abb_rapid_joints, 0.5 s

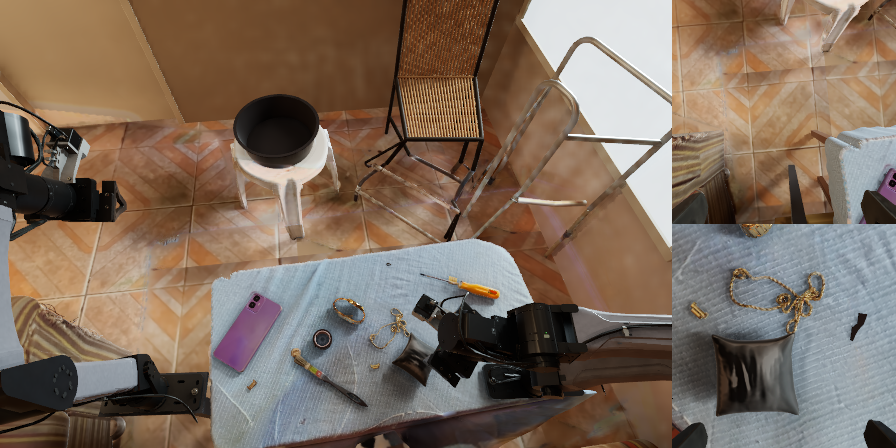R joints 81 59 44 -54 12 29, 62 -189 107, 24 30 -92, 77 -63 0, 92. L joints 12 77 98 -84 6 11, 276 443 300, 46 0 -89, 0 -100 0, 92. Camera -103 27 851, 51 -2 -86, -3 -100 1
T_ROB_R: MoveAbsJ [80.9,58.8,43.6,-54.3,11.9,28.6], vmax, fine, tool0;
T_ROB_R: g_MoveTo 92.0;
T_ROB_L: MoveAbsJ [11.9,76.9,98.4,-84.0,6.2,10.7], vmax, fine, tool0;
T_ROB_L: g_MoveTo 92.0;

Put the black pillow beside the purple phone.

T_ROB_R: MoveAbsJ [87.6,61.4,42.5,-51.4,15.0,34.0], vmax, fine, tool0;
